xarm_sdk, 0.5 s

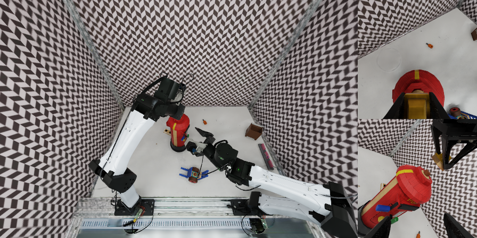R 268 1 288, 81 58 -12, 45 -48 75, 71. L 371 70 360, 60 -35 -72, -52 -85 -2, 32. Camera -44 66 797, 63 1 -78, 0 -100 -1
right.set_servo_cartesian([267.9, 0.5, 287.7, 98.9, -40.6, 119.7])
right.set_gripper_position(661)
left.set_servo_cartesian([370.8, 70.4, 359.8, -178.5, -43.9, -32.4])
left.set_gripper_position(295)

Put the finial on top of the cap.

right.set_servo_cartesian([267.9, 0.6, 287.7, 98.9, -40.7, 119.6])
right.set_gripper_position(669)
left.set_servo_cartesian([371.5, 68.5, 345.4, -178.6, -42.6, -32.0])
left.set_gripper_position(0)
